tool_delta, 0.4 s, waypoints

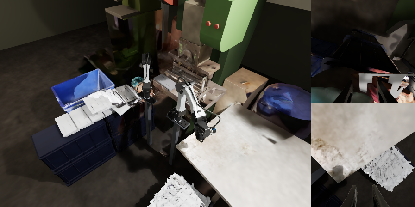R 338 1084 687, 27 96 -10, 5 -12 -99, 25. L -95 1268 1686, 0 100 -2, 86 -1 -52, 39. Camera 1170, 0 71 70, 100 0 0

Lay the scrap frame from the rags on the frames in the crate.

R500500500500500500501 L501500513500501500499
